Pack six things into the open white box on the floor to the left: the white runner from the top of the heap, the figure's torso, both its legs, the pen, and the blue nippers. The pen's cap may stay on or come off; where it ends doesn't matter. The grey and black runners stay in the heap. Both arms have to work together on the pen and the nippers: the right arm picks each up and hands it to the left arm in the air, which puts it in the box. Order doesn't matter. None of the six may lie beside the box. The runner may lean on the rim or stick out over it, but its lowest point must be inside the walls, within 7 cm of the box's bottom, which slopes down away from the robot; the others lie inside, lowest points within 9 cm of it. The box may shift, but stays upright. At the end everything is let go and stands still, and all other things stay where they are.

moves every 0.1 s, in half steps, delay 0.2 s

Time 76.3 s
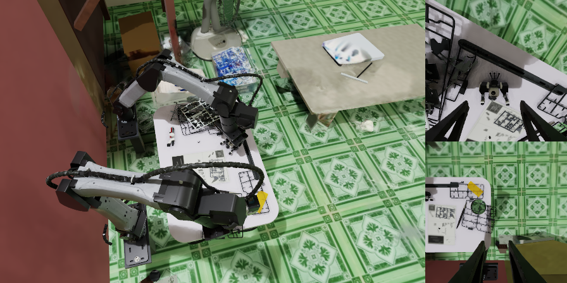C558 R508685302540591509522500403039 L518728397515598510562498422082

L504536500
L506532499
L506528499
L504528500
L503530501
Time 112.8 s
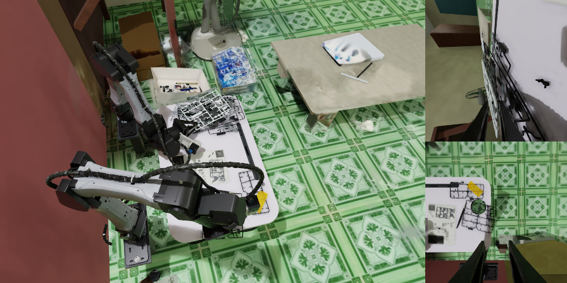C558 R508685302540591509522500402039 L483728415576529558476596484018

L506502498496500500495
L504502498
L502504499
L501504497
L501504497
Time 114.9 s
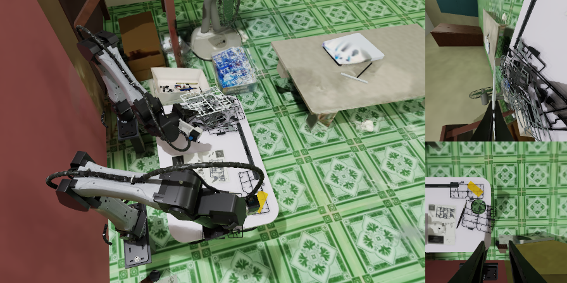C558 R508685302540591509522500402039 L485707414576530557476595482004

hold
hold
L503496527500490500500
L507494551497482503500
L509490577496474506500
L511486580492472508500
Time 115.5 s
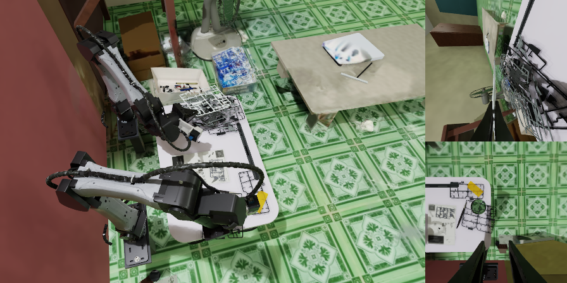C558 R508685302540591509522500402039 L485708416575531559476595482004

L513480577488474507500
L516478574487474506500
L516480574487476506500
L516482574488476507500
L516482574488476507500
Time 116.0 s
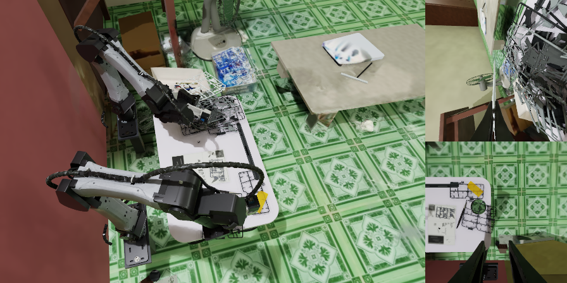C558 R508685302540591509522500402039 L486706437556536575475593474004

L518480573488476507500
L518488573489476509500
L518496573488476514500
L516504574488478514500
L514506574488478514500
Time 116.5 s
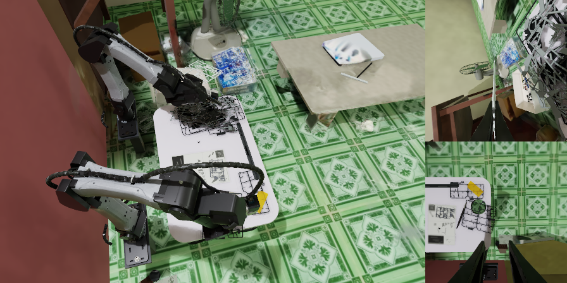C558 R508685302540591509522500402039 L488703454538541583478591465004

L513510575489478511500
L515514576489476511500
L514520574489476509500
L514522574489476509500
L512526573489476509500
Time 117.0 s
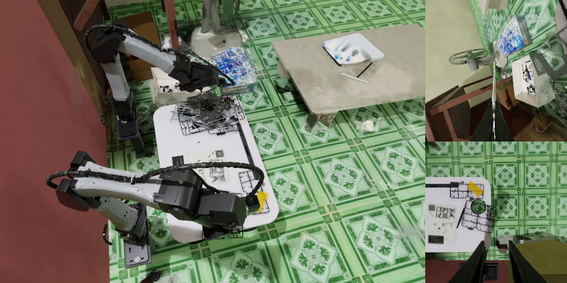C558 R508685302540591509522500402039 L489705472517547587479588457004

L510530574489474509500
L509534572490474507500
L506538569490472507500
L503544568489472505500
L501546567489470505500
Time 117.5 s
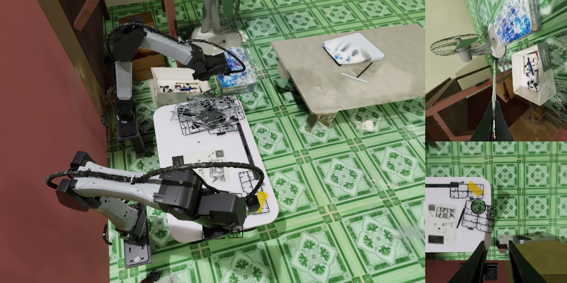C558 R508685302540591509522500402039 L490711488496551586481584449004

L498552566491470504500
L496554563492470506500
L495560559490470507500
L493564555490470507500
L491568550490468507500
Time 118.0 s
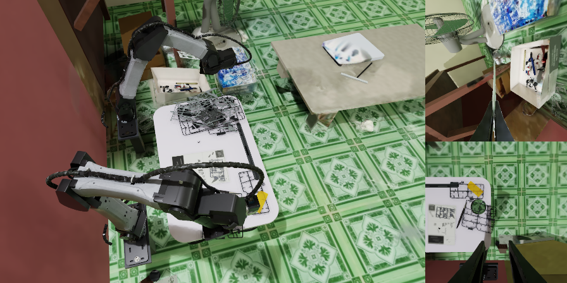C558 R508685302540591509522500402039 L490721503477553581487581443004

L487574545490468507500
L483578538491468508500
L481582532489466509500
L480584524491470508500
L477586517491472508500
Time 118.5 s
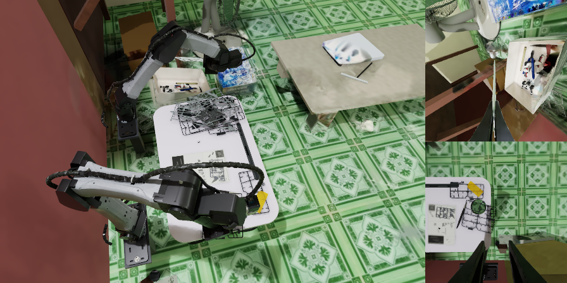C558 R508685302540591509522500402039 L489735515459554573495579439004

L473588507492482508500
L476590504493488505500
L478592501494494502500
L485594500
L488576498
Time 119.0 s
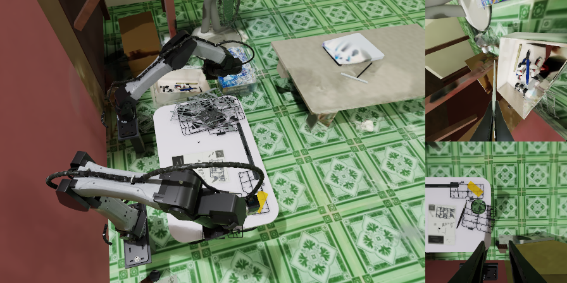C558 R508685302540591509522500402039 L486749518449554567498577437004

L492572497
L492564497
L491564495
L489560494
L487554495494498502500
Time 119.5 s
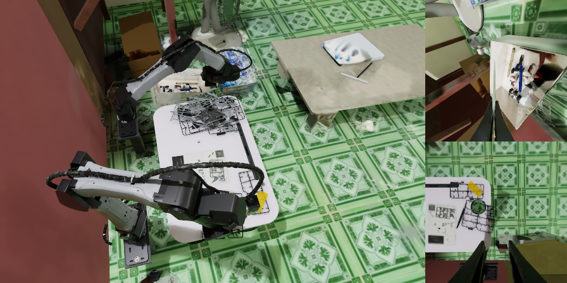C558 R508685302540591509522500402039 L485762519450554567500578437004

L489548494
L489542494
L489540494
L489540494
L489538494
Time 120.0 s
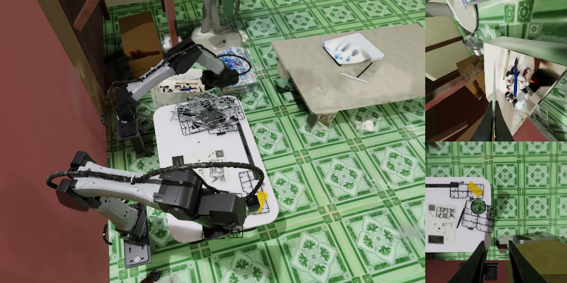C558 R508685302540591509522500402039 L484768518449554567500578437004

L489538494494498502500
L489532494494498502500
L489526494494498502500
L491520493494498502500
L491520493494498502500
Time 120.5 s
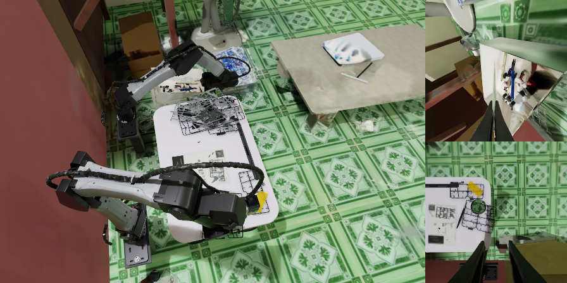C558 R508685302540591509522500402039 L484770518449554567500578437004

L491520493494498502500
L491520493494498502500
L491518495494498502500
L494512496
L497504499
hold
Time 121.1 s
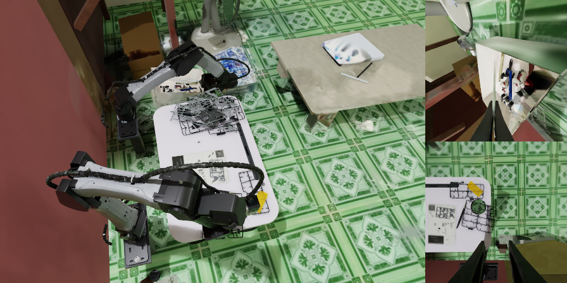C558 R508685302540591509522500402039 L483773518449555566500577436004

L503494501
L501494502
L500496500
hold
hold
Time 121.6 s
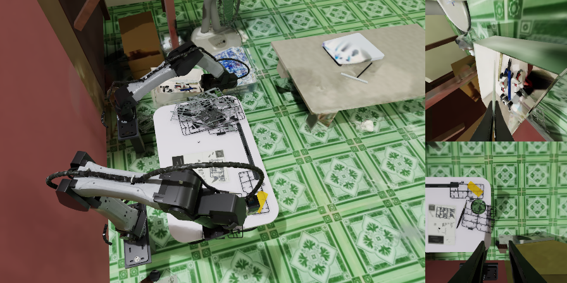C558 R508685302540591509522500402039 L483773518448555565500576435004

L500498500500500500522
L500498500500500500522
L500498500500500500514
hold
hold
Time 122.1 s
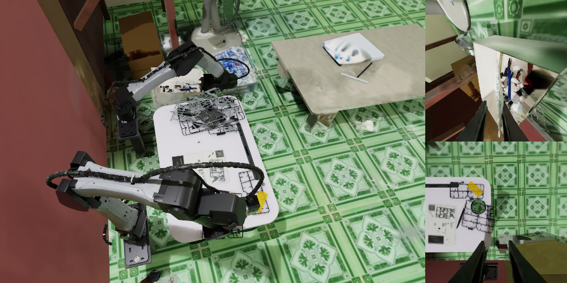C558 R508685302540591509522500402039 L483773517448555565500576435025

hold
L511492485499500498500
L522484469496502495500
L532466452485502485500
L540446441476504473500
L533414455467506464500
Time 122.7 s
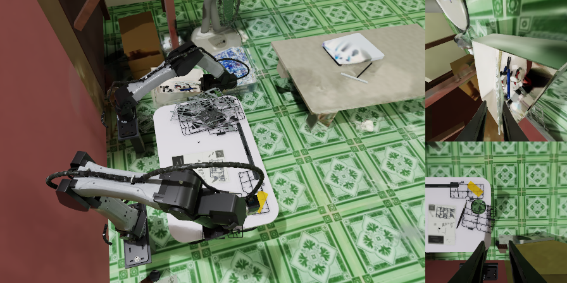C558 R508685302540591509522500402039 L483774515448557563500574433025

L527390477466504456500
L521388498464506452508
L512398508462506453508
L503402507467508464508
L501396502473510472505
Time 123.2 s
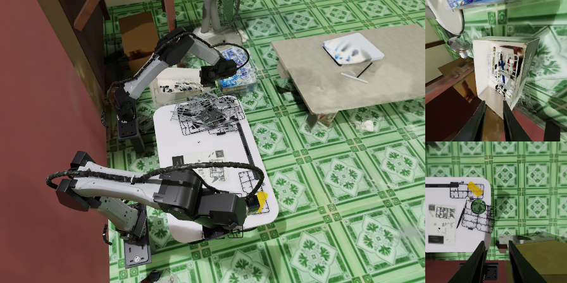C558 R508685302540591509522500402039 L484755510463578549515558420032

L502402495482512484506
L498408490488512492500
L499440492491510495500
L503462497494508496500
L506474499498506494500
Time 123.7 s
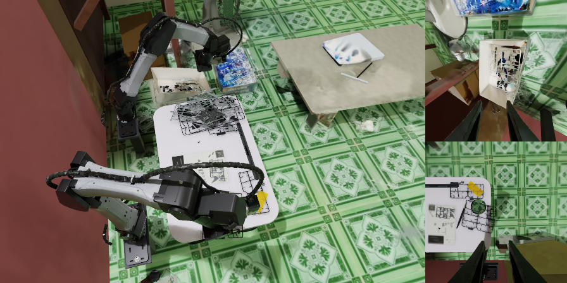C558 R508685302540591509522500402039 L482740511472586542519548414040

L512476502499506494500
L514476503501504493500
L515476504501504493500
L513476505503504492500
L511480504504504494500
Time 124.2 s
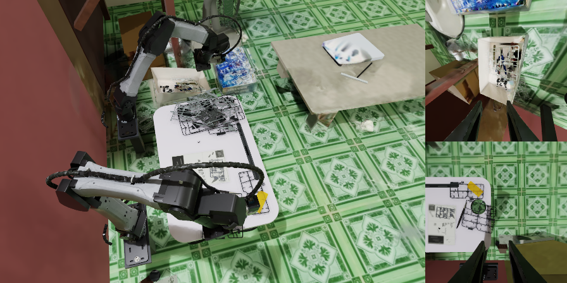C558 R508685302540591509522500402039 L481739510471587539518545412040

L508488503
L505500502
L503508501
L503508501
L502508499
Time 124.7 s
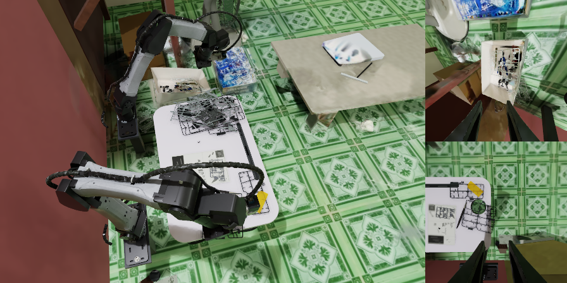C558 R508685302540591509522500402039 L483735511475588541518546413040

L499508498
L499508498
L497508499
L497508497
L497508497
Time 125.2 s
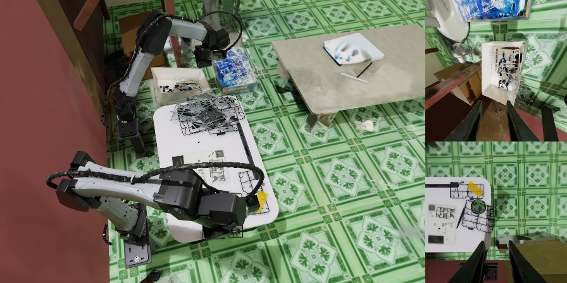C558 R508685302540591509522500402039 L483735511475588541518546413040

L497508497
L496508500
L496508500
L497508497
L497508497
L497506499
L498504501
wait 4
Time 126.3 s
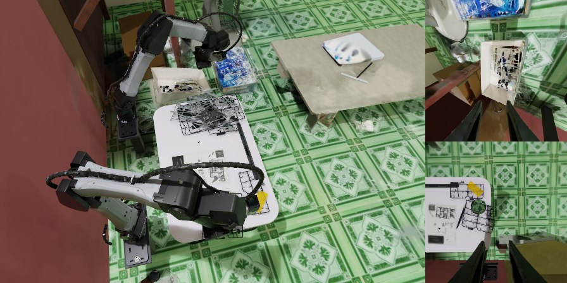C558 R508685302540591509522500402039 L483736511475588541517546413040

done
